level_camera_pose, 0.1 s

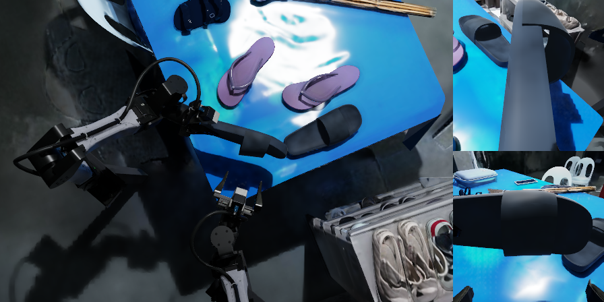R 44 1166 -1, 31 19 93, 95 -1 -31, 91. L -33 1181 145, 84 42 -34, -29 -18 -94, 22. Camera 1331, 0 100 7, 100 0 0
R511791250531519593595499469091 L492795286584542466471482406022

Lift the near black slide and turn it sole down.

R514794261532519593595500468092 L492795286584542466471482406000
